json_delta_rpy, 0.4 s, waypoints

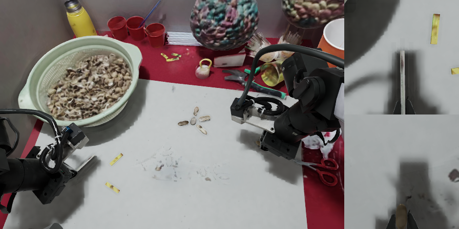R 262 -172 42, 5 15 -99, 90 -43 -2, 12. L 168 264 35, 29 -24 -93, -59 -81 3, 4. Camera 51 5 551, 48 7 -88, 8 -100 -4

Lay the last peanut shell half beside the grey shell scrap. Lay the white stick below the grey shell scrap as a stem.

{"right": {"position": {"x": 1.4, "y": -0.1, "z": 3.2}, "rotation": {"roll": -0.1, "pitch": -0.5, "yaw": -0.1}, "grip": 0.08}, "left": {"position": {"x": 8.8, "y": -1.0, "z": 9.5}, "rotation": {"roll": -0.8, "pitch": -2.4, "yaw": -0.2}, "grip": 0.00}}
